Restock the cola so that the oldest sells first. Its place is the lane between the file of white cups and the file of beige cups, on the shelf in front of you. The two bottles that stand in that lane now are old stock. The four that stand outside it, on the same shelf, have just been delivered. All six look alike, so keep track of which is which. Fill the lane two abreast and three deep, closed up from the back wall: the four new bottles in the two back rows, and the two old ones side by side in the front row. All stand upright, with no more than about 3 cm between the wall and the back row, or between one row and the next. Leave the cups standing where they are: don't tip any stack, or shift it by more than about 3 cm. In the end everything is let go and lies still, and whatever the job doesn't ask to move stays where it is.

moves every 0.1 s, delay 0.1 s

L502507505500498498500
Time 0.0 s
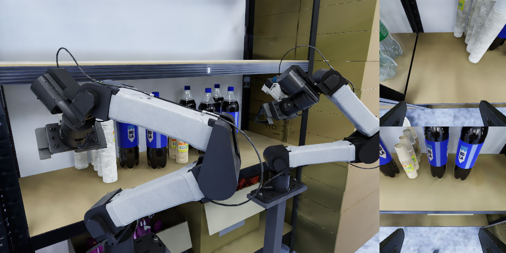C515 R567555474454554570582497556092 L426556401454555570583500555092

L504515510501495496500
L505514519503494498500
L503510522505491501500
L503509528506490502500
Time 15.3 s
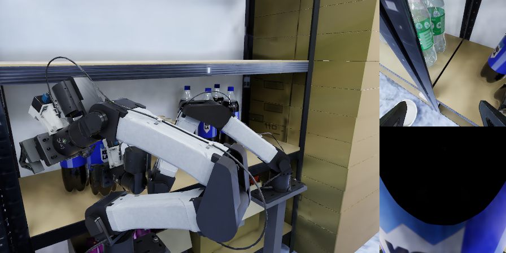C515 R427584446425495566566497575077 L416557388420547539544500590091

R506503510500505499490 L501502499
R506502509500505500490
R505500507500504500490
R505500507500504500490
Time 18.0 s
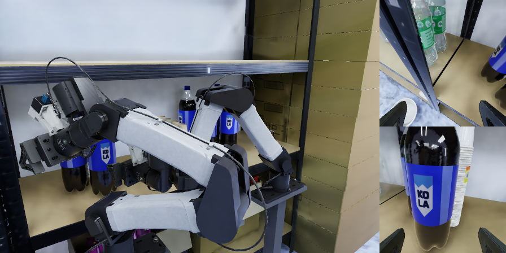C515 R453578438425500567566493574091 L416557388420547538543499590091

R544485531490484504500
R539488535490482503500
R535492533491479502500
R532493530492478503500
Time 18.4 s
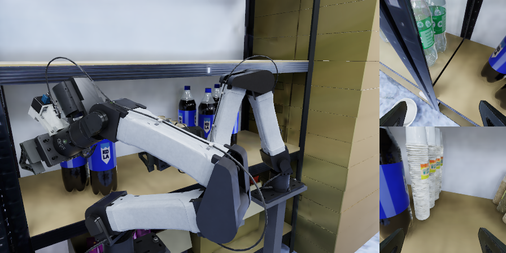C515 R472576459425507565565493576091 L416557388420547538543499590091

R531494528493477503500
R530496526494476502500
R530494525495475503500
R530496522496474502500
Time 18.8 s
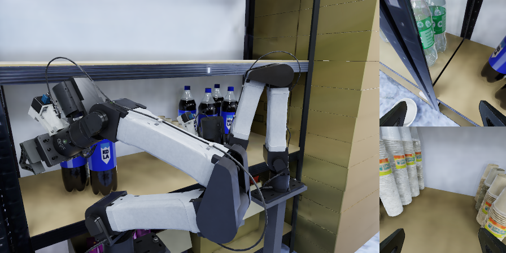C515 R489576480423510563562495578091 L416557388420547538543499590091

R531499518497474502500
R532500514497473502500
R534503511497474502500
R535505509497475502500
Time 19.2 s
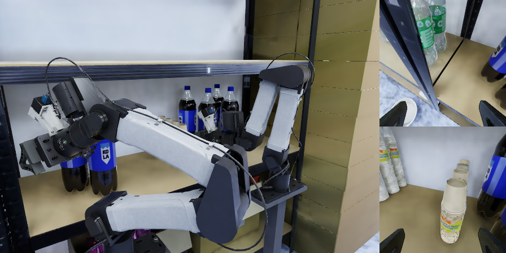C515 R508577500422513561561496579091 L416557388420547538543499590091

R533498508500476503500
R530492509502476504500
R531493508502477505500
R535493509503478506500
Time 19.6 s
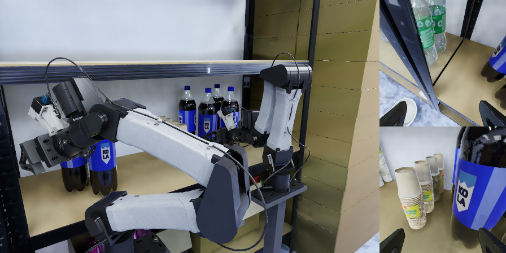C515 R527579514422512561561496579091 L416557388420547538543499590091

R539498508502479506500
R541501507502480505500
R537501507502481506500
R534500507503482506500
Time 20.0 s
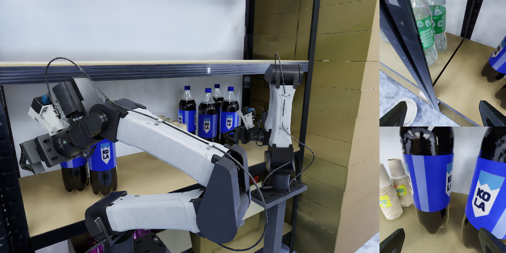C515 R548581525421508561561496579091 L416557388420547538543499590091

R533503508500485506500
R536507510497489506500
R527506508497492505500
R517505505498495505500
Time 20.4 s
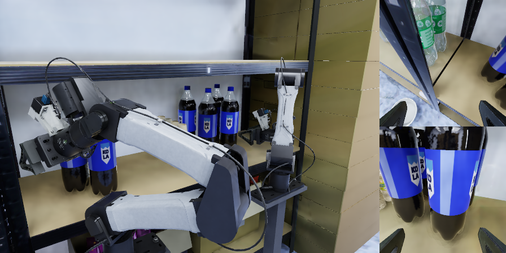C515 R566584534423505563563498577091 L416557388420547538543499590091

R501501499498493504500
R493499495497491504500
R490497494497490504500
R489495493498490504500
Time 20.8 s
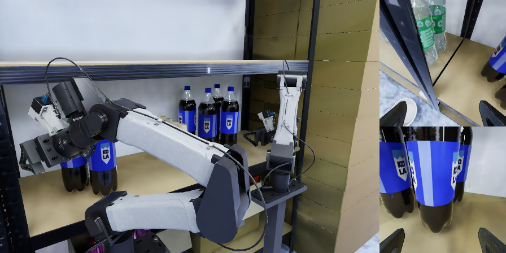C515 R568585535424505565565497576091 L416557388420547538543499590091

R489496493498490504500
R489496493498490504500
R490497493498491503500
R491498493498493503500
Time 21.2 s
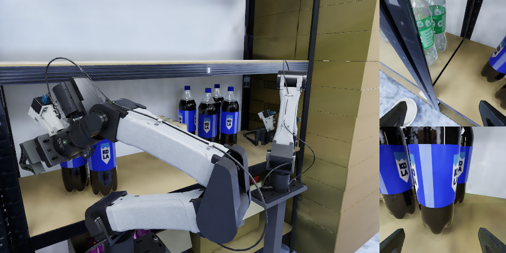C515 R568584535422504562562499578091 L416557388420547538543499590091

R494499495498495502500
R495499497499497501500
R497500498
R498500500
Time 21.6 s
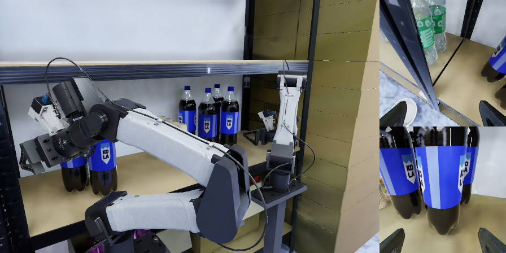C515 R567584533419503559559501581091 L416557388420547538543499590091

hold
hold
hold
hold
